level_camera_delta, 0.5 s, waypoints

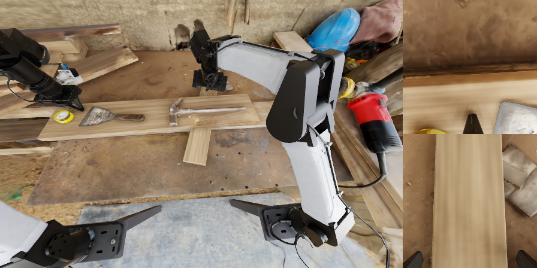R 54 397 446, 8 87 49, 98 0 -17, 95. L -455 382 290, -1 100 6, 100 1 5, 0. Camera 451, 3 90 44, 100 -4 0

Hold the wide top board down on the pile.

R500521498499499499500 L499529492493500498500
